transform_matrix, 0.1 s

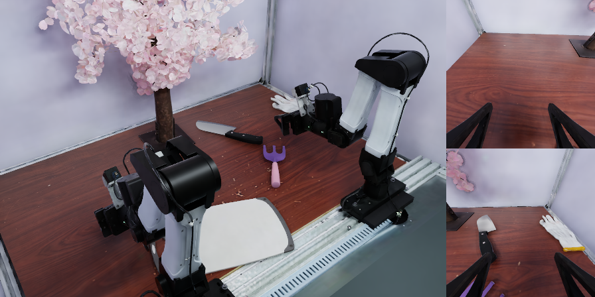R 353 -314 112, 97 -11 -23, -10 -99 5, 95. L 330 306 66, 88 5 -47, 6 -100 1, 87. Camera -429 535 788, 65 -48 -58, -60 -80 0
right matrix: 0.230 -0.103 0.968 0.353 0.022 -0.994 -0.111 -0.314 0.973 0.047 -0.226 0.112; gripper: 0.095
left matrix: 0.473 0.059 0.879 0.330 0.034 -0.998 0.049 0.306 0.880 0.007 -0.474 0.066; gripper: 0.087

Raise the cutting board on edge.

left matrix: 0.725 -0.034 0.688 0.283 -0.057 -0.998 0.010 0.299 0.687 -0.047 -0.725 0.054; gripper: 0.071
